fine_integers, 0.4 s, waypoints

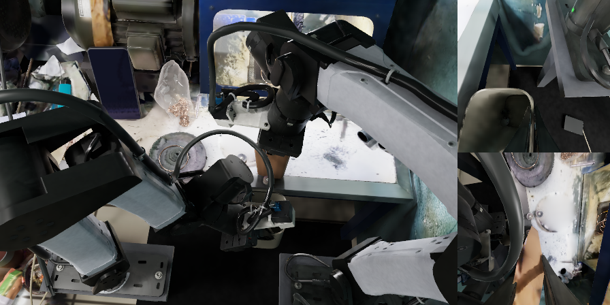R 212 -61 144, 9 13 -99, 99 -15 7, 22. L 93 -70 -6, -8 -73 -68, -100 4 8, 4. Camera -85 -8 680, 46 3 -89, 7 -100 0
21172,-6145,14382,-23472,-20188,-2335,2241,9290,-6991,-600,17107,-17100,6557,384

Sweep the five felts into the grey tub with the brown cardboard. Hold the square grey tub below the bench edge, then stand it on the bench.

19106,-5287,14582,-22794,-19682,-1789,0,9274,-7051,-491,17065,-17104,6593,0
